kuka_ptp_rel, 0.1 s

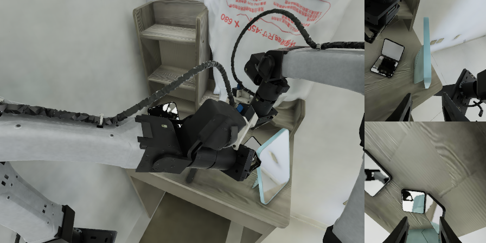R joints 20 108 87 -64 -8 -9, 343 -162 100, 3 17 -99, 48 -87 -13, 41. L joints -70 91 63 -9 -4 -31, 170 -123 177, 34 -73 -59, -68 -63 38, 41. Camera -87 -4 555, 70 9 -71, 8 -100 -4

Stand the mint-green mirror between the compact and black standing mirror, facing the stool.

R: GRIP(39.8)
L: PTP_REL {A1 0.12, A2 2.68, A3 1.22, A4 1.29, A5 0.10, A6 0.07}
L: GRIP(40.0)
